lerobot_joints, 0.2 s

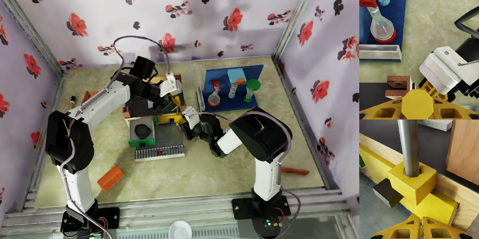R joints 32 111 33 56 -12 -5, 359 -44 41, 66 65 -37, 70 -72 -1, 0. L joints -30 113 96 -41 41 46, 369 -26 171, 4 -76 -64, -100 -5 1, 16. Camera -117 -19 841, 52 -2 -85, -7 -100 -2
{"right_j1.pos": 31.8, "right_j2.pos": 110.9, "right_j3.pos": 32.7, "right_j4.pos": 56.5, "right_j5.pos": -11.7, "right_j6.pos": -4.5, "right_grip.pos": 0, "left_j1.pos": -30.4, "left_j2.pos": 112.9, "left_j3.pos": 96.2, "left_j4.pos": -40.7, "left_j5.pos": 40.6, "left_j6.pos": 45.5, "left_grip.pos": 17}

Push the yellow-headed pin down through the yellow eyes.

{"right_j1.pos": 31.4, "right_j2.pos": 111.4, "right_j3.pos": 33.5, "right_j4.pos": 58.0, "right_j5.pos": -11.2, "right_j6.pos": -4.3, "right_grip.pos": 0, "left_j1.pos": -30.4, "left_j2.pos": 112.9, "left_j3.pos": 96.2, "left_j4.pos": -40.7, "left_j5.pos": 40.6, "left_j6.pos": 45.5, "left_grip.pos": 0}
